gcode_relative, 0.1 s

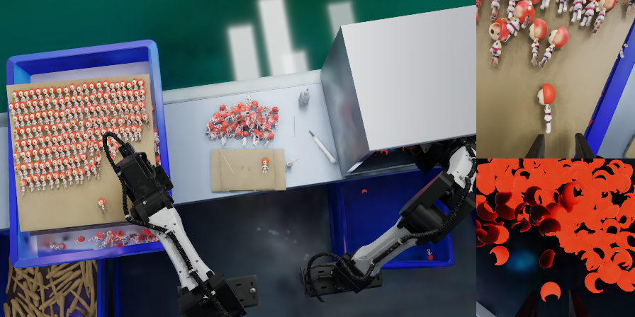R 317 -417 28, 48 33 -82, 56 -83 -1, 26. L 312 299 139, 45 16 -88, 38 -92 3, 26. Camera 29 110 1413, 23 -3 -97, -15 -99 0

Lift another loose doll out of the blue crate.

T1 G91 G1 X0.0 Y0.0 Z0.0 A0.0 B0.0 C0.0 S25.5
T2 G91 G1 X0.1 Y-0.1 Z-0.4 A0.0 B-0.1 C0.2 S26.2
